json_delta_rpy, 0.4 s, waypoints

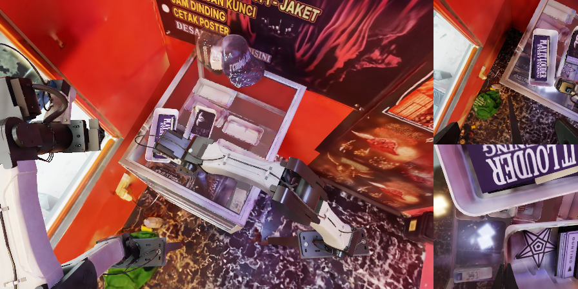R 280 124 40, 30 15 -94, 92 -32 24, 2. L 272 349 294, 43 -2 -90, -2 -100 1, 92. Camera 26 38 847, 35 -1 -94, -5 -100 -1

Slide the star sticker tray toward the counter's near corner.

{"right": {"position": {"x": -122.0, "y": 17.4, "z": -0.2}, "rotation": {"roll": 0.0, "pitch": 1.1, "yaw": 10.3}, "grip": 0.00}, "left": {"position": {"x": 0.1, "y": -0.1, "z": 0.2}, "rotation": {"roll": 0.0, "pitch": -0.1, "yaw": 0.0}}}
